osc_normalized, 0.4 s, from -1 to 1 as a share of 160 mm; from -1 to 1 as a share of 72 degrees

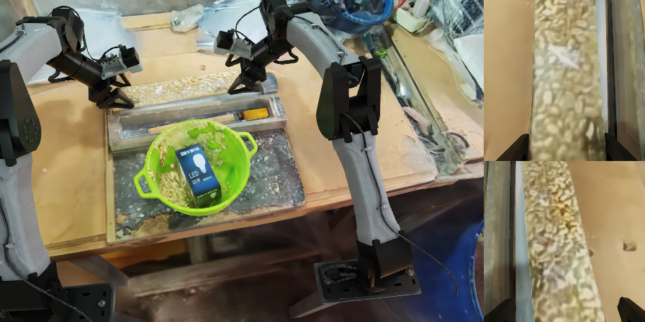R 517 -68 67, 4 69 -72, 100 -3 3, 89. L 481 194 56, 7 -58 -81, -99 -14 2, 63. Camera -95 0 736, 47 -9 -88, -10 -99 5

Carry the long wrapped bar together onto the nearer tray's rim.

[0.000, 0.000, -0.007, -0.002, 0.001, 0.002, -0.94, 0.000, 0.000, 0.000, 0.000, 0.000, 0.000, -0.04]
